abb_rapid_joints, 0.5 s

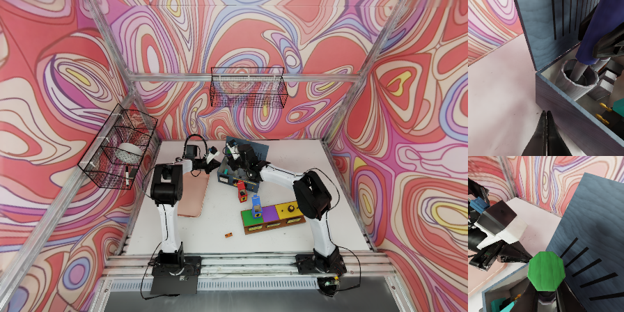R joints 39 123 91 4 1 1, 480 78 146, 69 54 -48, 61 -79 -1, 20. L joints -3 127 82 -7 55 40, 492 142 66, 31 -83 -46, -91 -40 11, 0. Camera -121 64 886, 64 -1 -77, -1 -100 0
T_ROB_R: MoveAbsJ [39.2,123.0,90.5,3.6,0.5,0.7], vmax, fine, tool0;
T_ROB_R: g_MoveTo 19.8;
T_ROB_L: MoveAbsJ [-3.0,126.8,82.1,-7.3,54.5,39.6], vmax, fine, tool0;
T_ROB_L: g_MoveTo 0.0;

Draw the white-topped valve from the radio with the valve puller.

T_ROB_R: MoveAbsJ [39.1,120.5,92.7,8.9,0.5,0.3], vmax, fine, tool0;
T_ROB_R: g_MoveTo 3.3;
T_ROB_L: MoveAbsJ [-3.1,126.5,81.9,-6.4,55.2,39.7], vmax, fine, tool0;
